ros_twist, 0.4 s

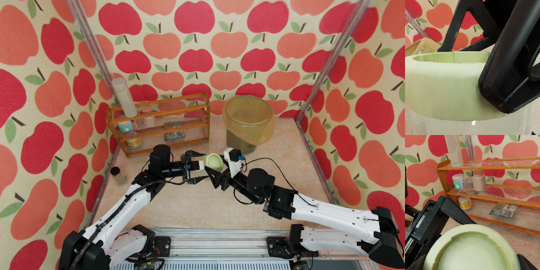R 214 25 316, 70 71 -10, 69 -70 -16, 78. L 235 62 267, 26 -94 -22, -86 -12 -49, 79. Camera -134 72 883, 65 0 -76, 0 -100 0

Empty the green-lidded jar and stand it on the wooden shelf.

right_twist: {linear: {x: -0.005, y: 0.000, z: 0.003}, angular: {x: 0.03, y: 0.05, z: -0.06}}
right_gripper: {position: 0.096}
left_twist: {linear: {x: -0.001, y: 0.000, z: 0.000}, angular: {x: 0.00, y: 0.01, z: 0.00}}
left_gripper: {position: 0.062}
